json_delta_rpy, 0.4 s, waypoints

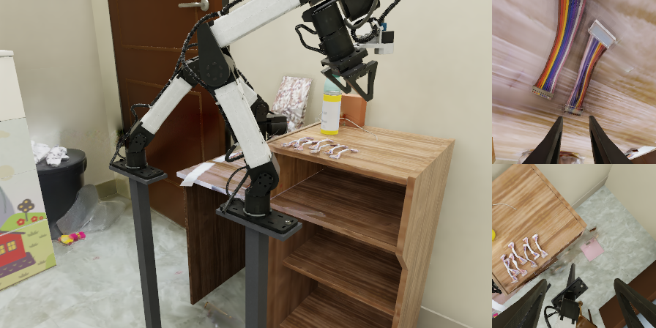R 135 -416 394, 37 -31 -88, -64 -77 0, 94. L 343 16 29, 4 4 -100, -44 90 2, 36. Camera -644 -741 523, 73 59 -35, 63 -77 0

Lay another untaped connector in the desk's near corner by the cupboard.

{"right": {"position": {"x": 0.0, "y": 0.3, "z": -0.1}, "rotation": {"roll": 0.1, "pitch": 0.0, "yaw": 0.0}}, "left": {"position": {"x": 28.3, "y": 60.2, "z": 34.9}, "rotation": {"roll": -1.8, "pitch": 3.0, "yaw": 22.3}, "grip": 0.37}}
